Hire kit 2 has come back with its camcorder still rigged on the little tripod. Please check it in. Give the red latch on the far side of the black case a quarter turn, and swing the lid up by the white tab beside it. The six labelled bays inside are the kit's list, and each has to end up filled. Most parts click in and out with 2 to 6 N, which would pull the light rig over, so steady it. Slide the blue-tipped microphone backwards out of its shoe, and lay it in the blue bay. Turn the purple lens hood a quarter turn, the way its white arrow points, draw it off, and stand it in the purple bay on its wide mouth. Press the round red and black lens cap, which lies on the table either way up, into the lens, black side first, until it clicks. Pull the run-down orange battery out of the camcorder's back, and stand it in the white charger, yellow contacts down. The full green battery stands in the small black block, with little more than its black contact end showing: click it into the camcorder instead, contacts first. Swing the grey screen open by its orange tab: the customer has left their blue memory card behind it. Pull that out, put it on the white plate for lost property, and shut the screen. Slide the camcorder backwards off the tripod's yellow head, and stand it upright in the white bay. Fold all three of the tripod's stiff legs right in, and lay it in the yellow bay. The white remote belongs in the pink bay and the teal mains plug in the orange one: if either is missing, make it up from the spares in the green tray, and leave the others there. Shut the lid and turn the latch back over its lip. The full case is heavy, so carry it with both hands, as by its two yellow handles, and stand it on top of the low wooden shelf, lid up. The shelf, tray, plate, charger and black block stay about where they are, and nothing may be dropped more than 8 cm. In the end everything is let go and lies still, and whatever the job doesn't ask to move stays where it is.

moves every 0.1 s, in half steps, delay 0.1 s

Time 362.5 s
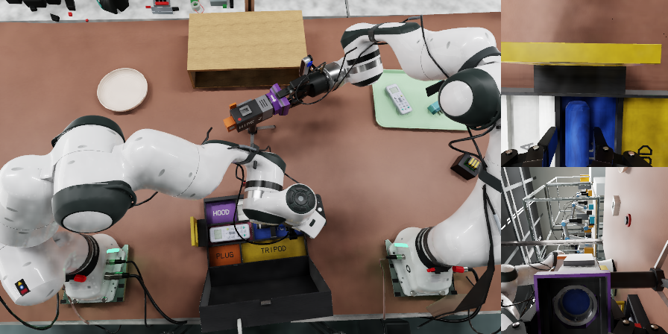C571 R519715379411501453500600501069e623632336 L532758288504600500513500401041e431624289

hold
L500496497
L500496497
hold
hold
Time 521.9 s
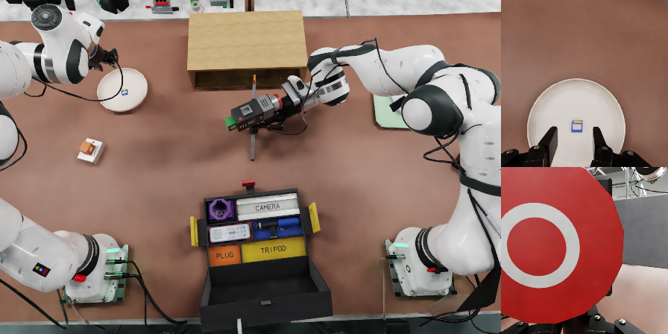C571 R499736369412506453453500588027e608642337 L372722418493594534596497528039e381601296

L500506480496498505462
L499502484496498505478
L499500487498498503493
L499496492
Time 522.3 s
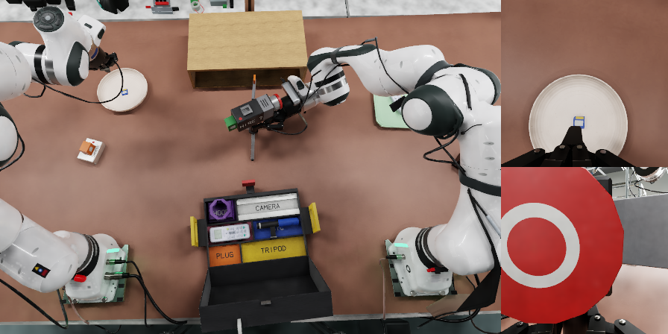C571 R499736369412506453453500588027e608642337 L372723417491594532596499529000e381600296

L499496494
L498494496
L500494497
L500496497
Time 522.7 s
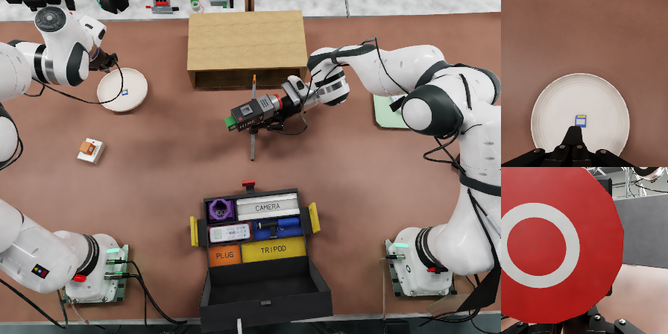C571 R499736369412506453453500588027e608642337 L372723416490594532596500529000e381600295

hold
hold
hold
hold
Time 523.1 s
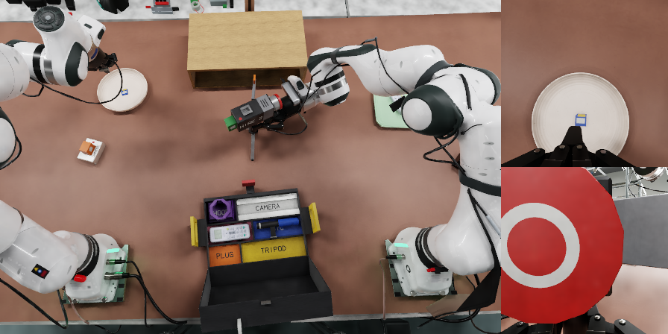C571 R499736369412506453453500588027e607642337 L372722416491594532596500529000e381600295

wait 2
L508498506500504500500e503502502
L527494517499510502500e509504509
L560486533496520505500e518510516
L600478552493530510500e533518526
L640470569491542513500e546528538
L679468580488552516500e561538552
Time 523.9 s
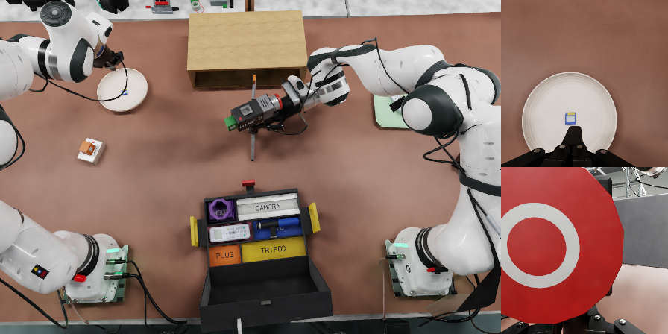C571 R499736369412506453453500588027e607642337 L384719418492595530598502518000e383601295

L711472583486560517500e575552564
L742478575484566518500e588564573
L766482561482570519500e597574577
L694498549487552515500e576564565
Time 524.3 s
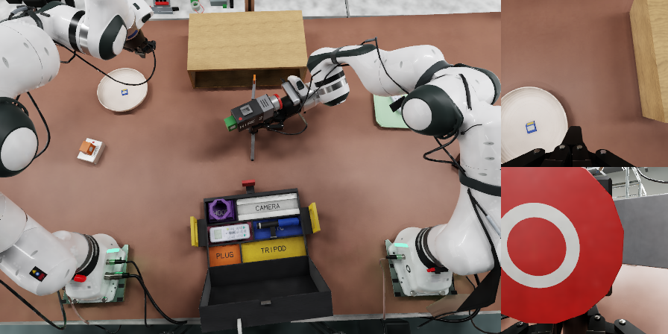C571 R499736369412506453453500588027e607642337 L412711423494596526599508491000e390603298

L704498531486554512500e580570563
L718496509485560511500e581576558
L753484480480570510500e588584556
L703492486485552507500e572572547
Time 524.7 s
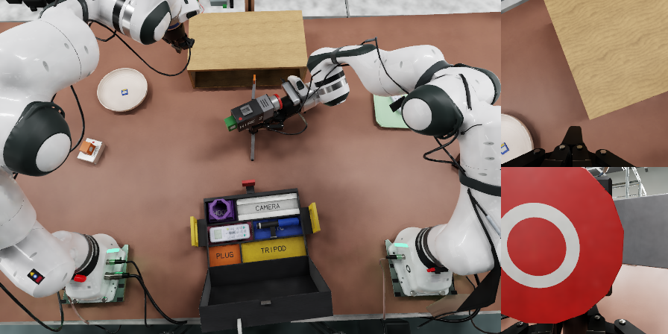C571 R499736369412506453453500588027e607642337 L444706423495598520592513462000e400610303

L707492469484554506500e576578545
L700494452482556504500e576584542
L710490427480564503500e581592538
L711486413480564500500e583596535
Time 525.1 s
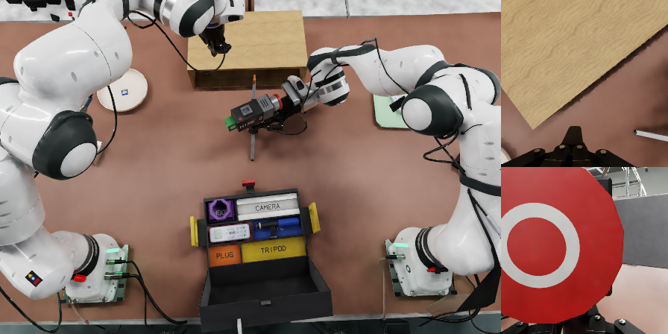C571 R499736369412506453453500588027e607642337 L474700413496599513577511438000e409616306

L691488409480560500500e579596530
L660492415481554499500e573594528
L625498432482546497500e562590527
L595506453485536497500e550580526
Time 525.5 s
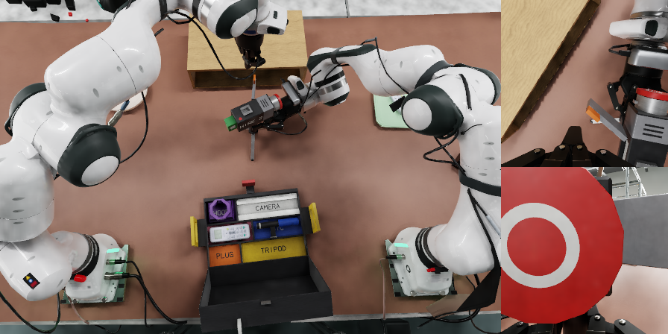C571 R499736369412506453453500588027e607642337 L500693396497600505557505418000e418624306

L565516475489526495500e539568525
L543522494492516494500e528556523
L528528505494510495500
L523528506494508495500
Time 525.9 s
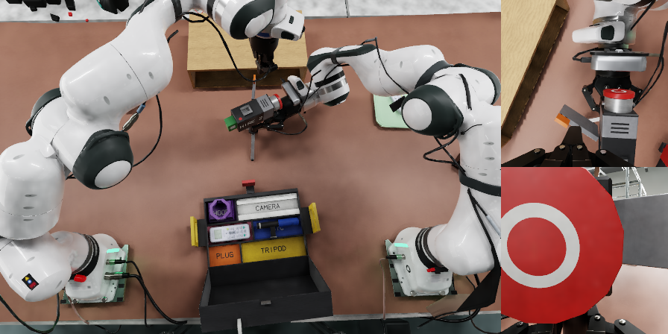C571 R499736369412506453453500588027e607642337 L508691390498600501548502412000e422628307

L521528505495506496500
L521530505495506496500
L519530504495506496500
L519528504495506496500
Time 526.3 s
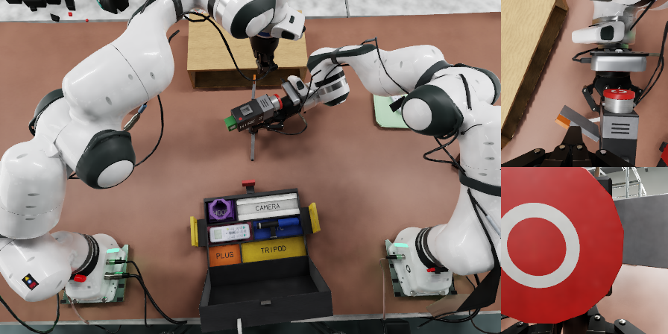C571 R499736369412506453453500588027e607642337 L508691391497600501547502411000e422630308

L519520501496504495500
L516508499496502495500
L510498497
L504492498
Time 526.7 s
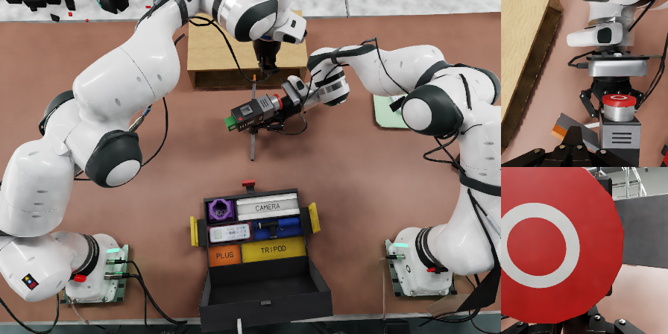C571 R499736369412506453453500588027e607642337 L510695391498600500544500410000e424633309

L500492497
L497496498
L495498496
L495500496
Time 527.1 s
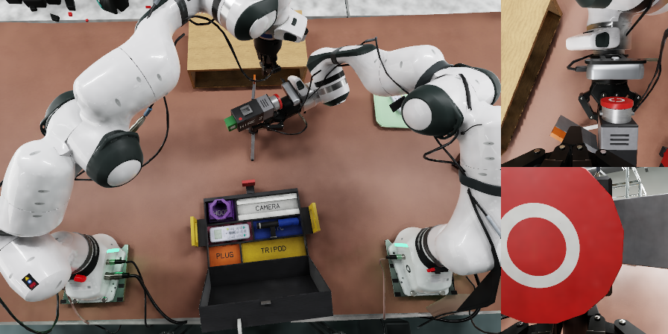C571 R499736369412506453453500588027e607642337 L511695391500600499544500410000e424634309

L495500496
L494500498
L494500498
L494500498
L495500496
L495500496
L496498499
L496498499
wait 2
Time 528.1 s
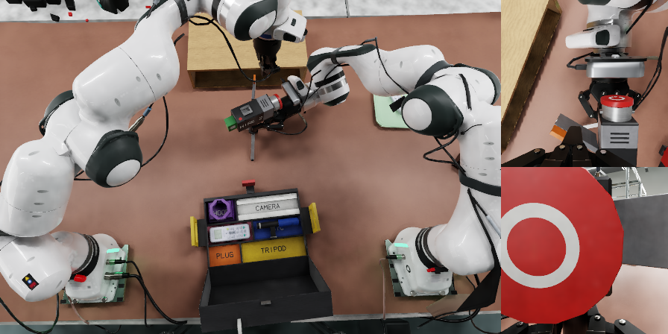C571 R499736369412506453453500588027e607642337 L510695391499600499545500410000e424633309

hold
hold
L504500501
L506500502
